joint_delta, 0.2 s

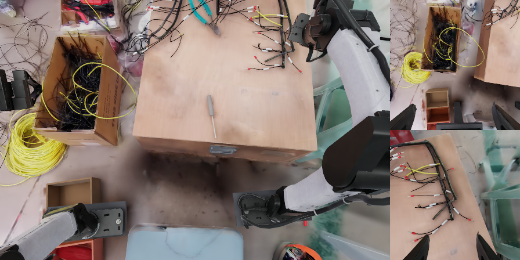R joints -8 102 89 -41 15 14, 457 -373 194, 53 -31 -79, -45 -89 5, 55. L joints 12 77 98 -84 7 10, 273 309 312, 47 -2 -88, 0 -100 3, 92. Camera 51 -15 731, 28 -5 -96, -7 -100 3

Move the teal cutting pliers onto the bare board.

R531532502528459466501
